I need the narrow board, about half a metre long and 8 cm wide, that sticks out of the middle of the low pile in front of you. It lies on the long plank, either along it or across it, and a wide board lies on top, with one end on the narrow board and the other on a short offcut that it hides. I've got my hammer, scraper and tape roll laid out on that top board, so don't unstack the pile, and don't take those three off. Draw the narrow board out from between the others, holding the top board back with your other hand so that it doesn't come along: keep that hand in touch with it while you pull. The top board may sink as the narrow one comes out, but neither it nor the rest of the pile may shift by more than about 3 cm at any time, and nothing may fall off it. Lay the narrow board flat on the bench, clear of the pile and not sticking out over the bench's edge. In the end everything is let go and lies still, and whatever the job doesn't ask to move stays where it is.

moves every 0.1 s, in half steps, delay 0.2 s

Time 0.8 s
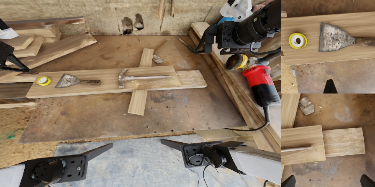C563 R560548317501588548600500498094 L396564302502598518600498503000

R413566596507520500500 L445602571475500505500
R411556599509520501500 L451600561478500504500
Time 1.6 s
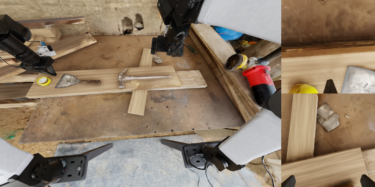C563 R528573345506588546599500487094 L385592320500600503600500504000

R431582569507512497500 L494536494
R448592552507508497500 L494540494
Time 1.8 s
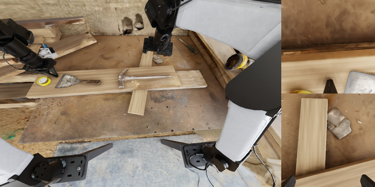C563 R518580356506587549599502484094 L385595320500600503600500504000

R483584518499506494500 L497554486491500499500
R500562510499504494500 L499566480488500497500
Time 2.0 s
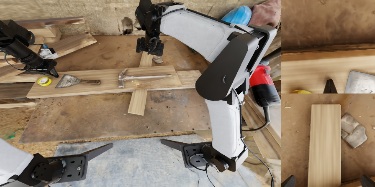C563 R514586358507587548599502483094 L385595320500600504600500504000

R504532508501504496500 L499564480488500497500
R507518504502504497500 L499564480486500495500
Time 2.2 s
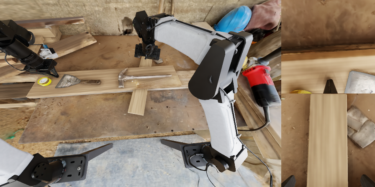C563 R513592358507588547599501483094 L385595320499600505600501504000

R507512504502504497500 L499564480486500495500
R508514503501504496500 L499564480486500495500
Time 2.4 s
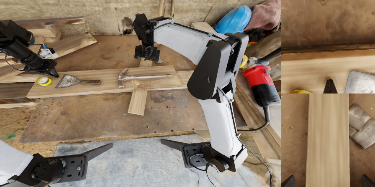C563 R513592359507588547599501483094 L385595320499600505600501504000

R508512503501504496500 L499564480486500495500
R506510502501504496500 L499564480483500496500
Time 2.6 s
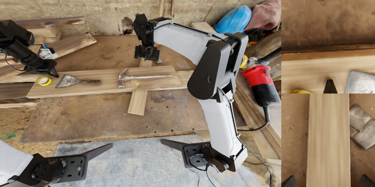C563 R513592359507588547598501483094 L385595320499600505600501504000

R506510502501504496500 L499564480483500496500
R506510502 L499564480483500496500
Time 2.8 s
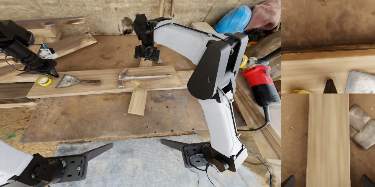C563 R513592359508588548598501482094 L385595320499600505600501504000

R504510501 L499564480483500496500
R502508501 L499564480483500496500
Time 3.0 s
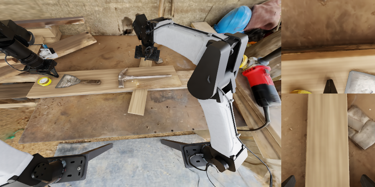C563 R514592359509587548598500481094 L385595320499600505600501504000

R500504500 L499564480483500496500
L499564480483500496500
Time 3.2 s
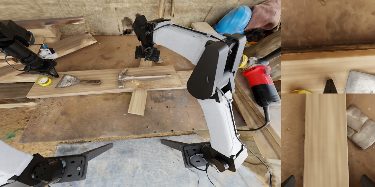C563 R514594359510587548598499481094 L385595320499600505600501504000

R497496501 L499564480483500496500
R497496501 L499564480483500496500
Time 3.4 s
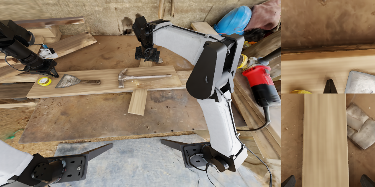C563 R514594359510587547598499481094 L385595320499600505600501504000

R497496501 L499564480483500496500
R497496501 L499564480483500496500
R498496499 L499564480483500496500
L499564480483500496500
L499564480483500496500
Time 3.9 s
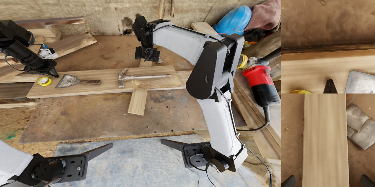C563 R514594359510587548598499481094 L385595320499600505600501504000

L499564480483500496500
R495508504502498501500 L499564480483500496500
R491516506503498502500 L499564480483500496500
R489526505 L499564480483500496500
R493540500 L499564480483500496500
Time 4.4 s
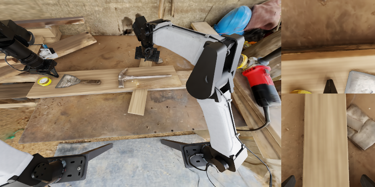C563 R514594360509587549598500481094 L385595320499600505600501504000

R495542497 L499564480483500496500
R497538498 L499564480483500496500
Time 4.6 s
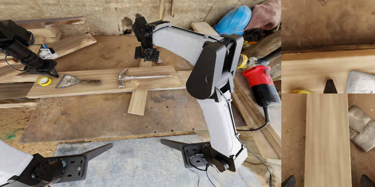C563 R513596360509587549598500481094 L385595320499600505600501504000

R497530498 L499564480483500496500
R498530499500498500500 L499564480483500496500
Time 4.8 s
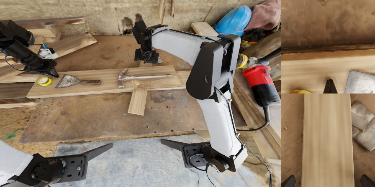C563 R513599359509587549598500481094 L385595320499600505600501504000

R499526497 L499564480483500496500
R501520496497498498500 L499564480483500496500
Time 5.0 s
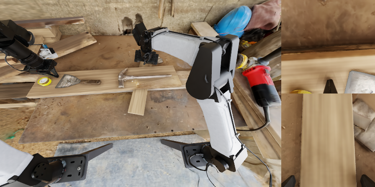C563 R513601359509587549598500481094 L385595320499600505600501504000

R501516496 L499564480483500496500
R501516496 L499564480483500496500
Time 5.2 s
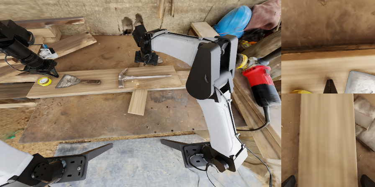C563 R513601359509587549598500481094 L385595320499600505600501504000

R501514496 L499564480483500496500
R501512496 L499564480483500496500
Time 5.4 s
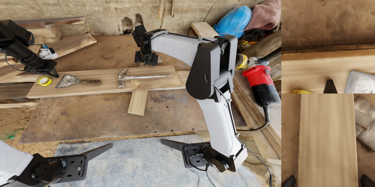C563 R513601359509587548598500481094 L385595320499600505600501504000

R501510496 L499564480483500496500
R501510496 L499564480483500496500
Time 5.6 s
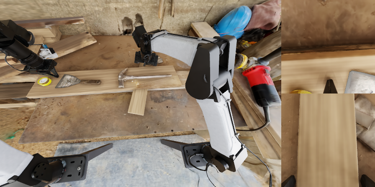C563 R513602359509587548598500481094 L385595320499600505600501504000

R499510497 L499564480483500496500
R499508497 L499564480483500496500
R499506497 L499564480483500496500
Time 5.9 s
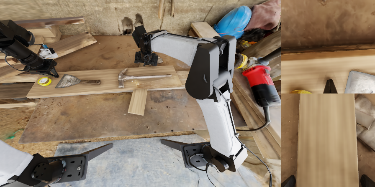C563 R513602359510587548598500481094 L385595320499600505600501504000

R499506497 L499564480483500496500
R499506497 L499564480483500496500
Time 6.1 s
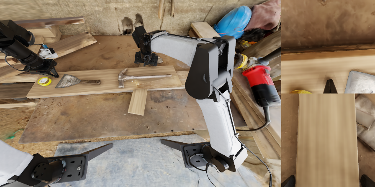C563 R513602359510587548598499481094 L385595320499600505600501504000

R499506497 L499564480483500496500
R499504497 L499564480483500496500
R499504497 L499564480483500496500
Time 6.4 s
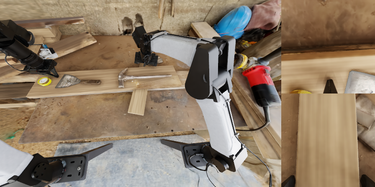C563 R513602359510587548598499482094 L385595320499600505600501504000

R499504497 L499564480483500496500
R499504497 L499564480483500496500
R499504497 L499564480483500496500
R499504497 L499564480483500496500
R499504497 L499564480483500496500
R499504497 L499564480483500496500
R501504496 L499564480483500496500
R501504496 L499564480483500496500
R499504497 L499564480483500496500
R499504497 L499564480483500496500
R499504497 L499564480483500496500
R502504497498502499460 L499564480483500496500
R503504495498500499460 L499564480483500496500
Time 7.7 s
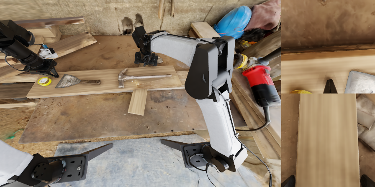C563 R513602359510587548598499482094 L385595320499600505600501504000

R511498498499500494460 L499564480483500496500
R519498501500500490460 L499564480483500496500
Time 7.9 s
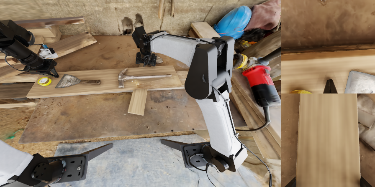C563 R513603359510587548598499482080 L385595320499600505600501504000

R530494506498498484460 L499564480483500496500
R543490512498498477490 L499564480483500496500
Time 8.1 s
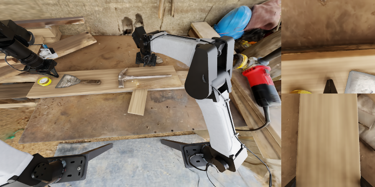C563 R513603359510587548598499482080 L385595320499600505600501504000

R546484524502496475490 L499564480483500496500
R551478535506492473490 L499564480483500496500
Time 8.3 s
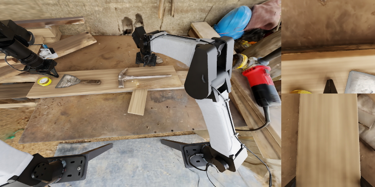C563 R513603359510588547598498482080 L385595320499600505600501504000

R557476536510488475490 L499564480483500496500
R568474542513484477490 L499564480483500496500
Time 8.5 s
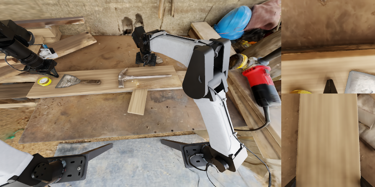C563 R513603359510588546599497483080 L385595320499600506600501504000

R588474541513484477490 L499564480483500496500
R607474538513486477490 L499564480485500494500
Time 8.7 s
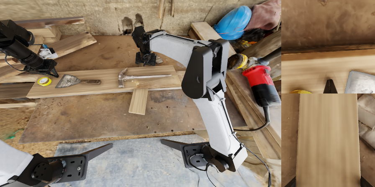C563 R512603360507588547599498487080 L385595320499600506600501504000

R626476535510490475490 L499564480483500496500
R633476532507490476490 L499564480483500496500
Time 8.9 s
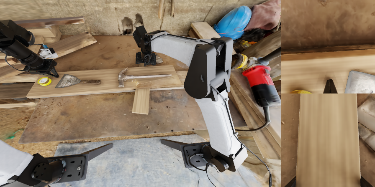C563 R515603361505587549600499491080 L385595320499600506600501504000

R632476526505492475490 L500564478483500496500
R621474517504490476490 L500564478483500496500
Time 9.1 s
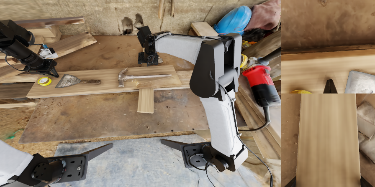C563 R521604363505586550600499492080 L385595320499600506600501504000

R606476507501492477490 L500564478483500496500
R598476501500494476490 L498564477483500496500
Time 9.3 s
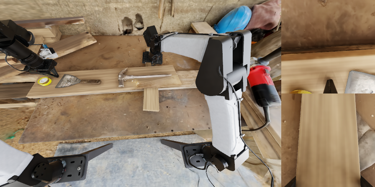C563 R525604364505586551600499492080 L385595320499600506600501504000

R582476500497494476490 L500564478483500496500
R569476498497494476490 L500564478483500496500
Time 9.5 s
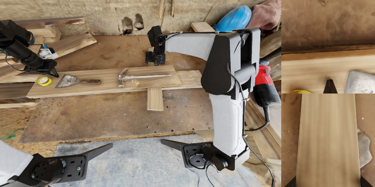C563 R529604365505586551600499493080 L385595320499600506600501504000

R565476496497494476490 L500564478483500496500
R563476497498496477490 L500564478483500496500
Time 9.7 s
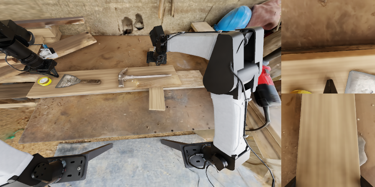C563 R530604365505586551600499493080 L385595320499600506600501504000

R563476497498496477490 L500564478483500496500
R563476497498496477490 L500564478483500496500
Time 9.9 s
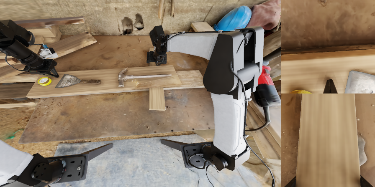C563 R530604365505586551600499493080 L385595320499600506600501504000

R558478496498496477490 L500564478483500496500
R554478495498496477490 L500564478483500496500
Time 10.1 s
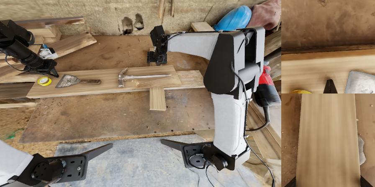C563 R531604365505586551600498493080 L385595320499600506600501504000

R551478496498496477490 L500564478483500496500
R551478496498496477490 L498564477483500496500
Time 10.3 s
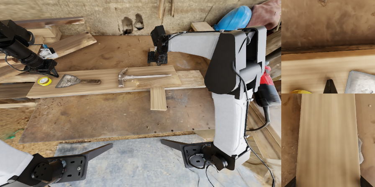C563 R531604365505586551600498494080 L385595320499600506600501504000

R548478496498496477490 L498564477483500496500
R555474501500492478490 L500564478483500496500
R563472504503488478490 L500564478483500496500
R576468506503484478490 L500564478483500496500
R586466508506482477490 L498564477483500496500
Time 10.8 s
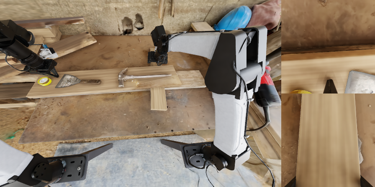C563 R533604365504586551600498495080 L385595320499600506600501504000

R595464509506480477490 L498564477483500496500
R603462509507478478490 L500564478483500496500
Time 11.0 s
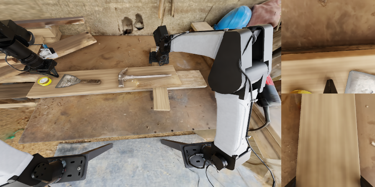C563 R536604365503586551600498498080 L385595320499600506600501504000

R609462511506478477490 L498564477483500496500
R610464512506480477490 L498564477483500496500
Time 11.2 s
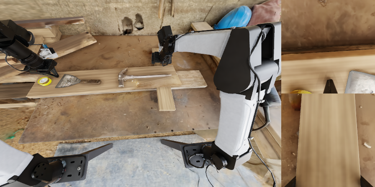C563 R540603364501586551600498501080 L385595321499600506600501504000

R609466514507480478490 L498564477483500496500
R500500500500500500490 L498564477482500495500
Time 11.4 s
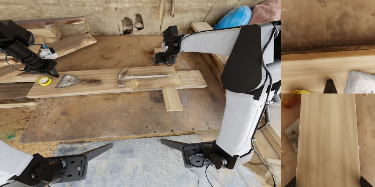C563 R545604364500587549600499503080 L385595321499600506600501504000

R500500500 L498564477482500495500
R488496504 L498564477482500495500
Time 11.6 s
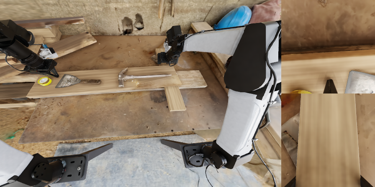C563 R548604364499587550600498505080 L385595321499600506600501504000

R488496507 L498564477482500495500
R487496505 L498564477483500496500
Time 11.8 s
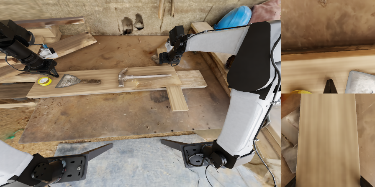C563 R549604364500587549600498504080 L385595321499600506600501504000

R485488504506502492490 L498564477483500496500
R485480504507502483490 L498564477482500495500
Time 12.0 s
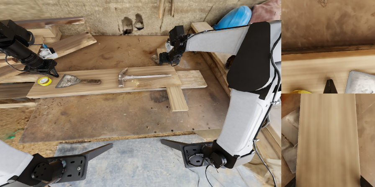C563 R549604364500587549600498504080 L385595321499600506600501504000

R491474506510502475490 L498564477482500495500
R496466507512502472490 L498564477482500495500
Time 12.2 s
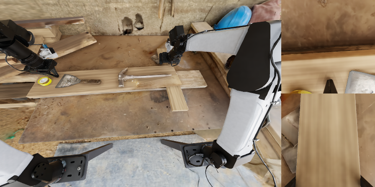C563 R549603364500587549600498503080 L385595321499600506600501504000

R502464508513500470490 L498564477482498495500
R507464507512498472490 L498564477482498495500
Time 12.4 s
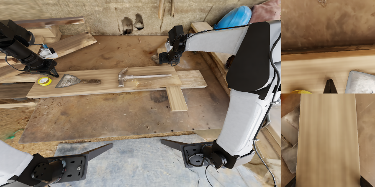C563 R549603364504587549600494502080 L385595321499600506600501503000

R512464508512498472490 L498564477483498496500
R519466508511496473490 L500564478483500496500
